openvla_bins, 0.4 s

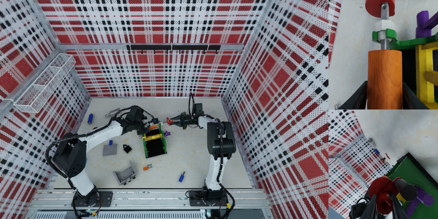R 54 76 937, -93 7 37, 15 97 18, 22. L -102 104 904, 42 14 90, 22 94 -25, 48. Camera 879, 0 -65 -76

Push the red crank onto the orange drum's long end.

126 123 125 116 129 126 0 128 128 128 128 128 128 7
